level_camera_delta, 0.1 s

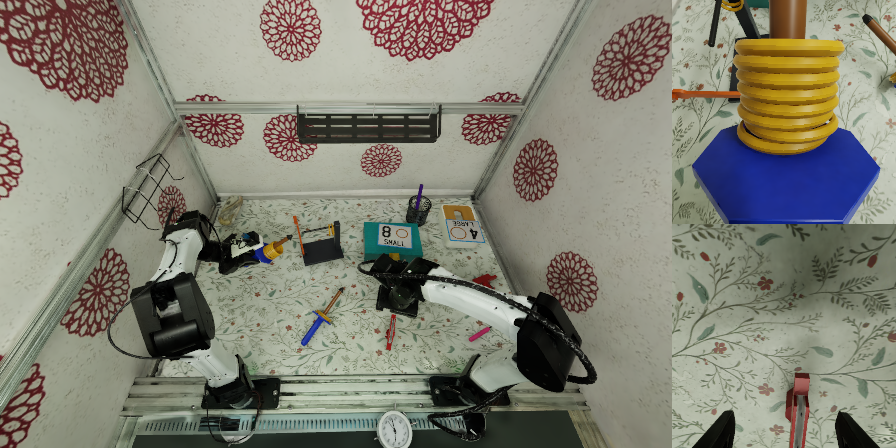R 167 782 332, -1 99 16, 97 5 -23, 61. L -246 710 455, 65 71 28, 23 17 -96, 19. Camera 885, 0 77 64, 100 0 0

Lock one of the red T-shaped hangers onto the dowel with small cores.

R503504468488505498501 L500500500500500500481
